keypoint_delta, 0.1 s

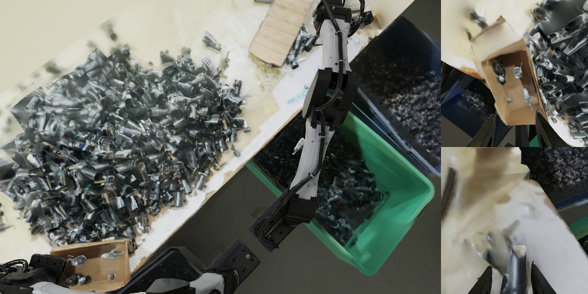R 379 971 562, 50 84 22, 27 10 -96, 38. L -381 793 -130, -21 98 3, 19 2 98, 42. Camera 993, 0 98 21, 100 0 0

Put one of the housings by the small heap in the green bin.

R509507496502501491498499499 L500500500500500500500500500
